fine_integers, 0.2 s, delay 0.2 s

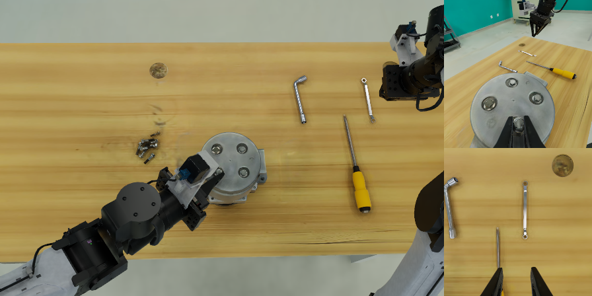R 472 -422 147, 32 0 -95, -2 -100 -1, 32. L 271 -35 210, 62 -72 -31, -77 -63 -8, 13. Camera 59 -40 795, 41 -1 -91, -3 -100 0
47189,-42193,14748,-30972,286,-5033,3151,27073,-3471,21011,19911,-10164,14961,1330

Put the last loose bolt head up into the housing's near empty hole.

47197,-42207,14767,-30979,287,-5041,3174,27072,-3470,20875,19909,-10164,14964,2444
